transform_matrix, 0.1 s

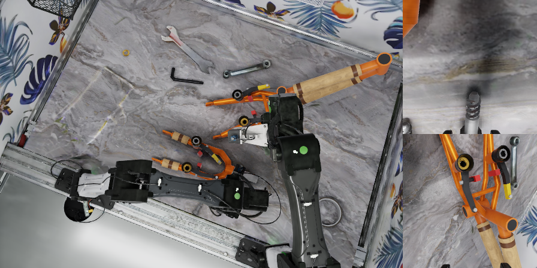R 313 -155 278, 41 13 -90, 81 39 43, 40. L 106 -115 38, -6 1 -100, -8 -100 -1, 30. Camera 15 -73 1181, 23 8 -97, 35 -94 0
right matrix: -0.410 0.814 0.411 0.313 0.910 0.393 0.130 -0.155 -0.055 0.427 -0.902 0.278; gripper: 0.040
left matrix: 0.995 -0.075 -0.060 0.106 -0.075 -0.997 0.010 -0.115 -0.061 -0.005 -0.998 0.038; gripper: 0.030

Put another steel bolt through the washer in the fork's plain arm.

right matrix: -0.410 0.814 0.411 0.312 0.910 0.393 0.130 -0.155 -0.055 0.427 -0.902 0.278
left matrix: 0.994 -0.091 -0.056 0.105 -0.091 -0.996 0.000 -0.116 -0.055 0.005 -0.998 0.026
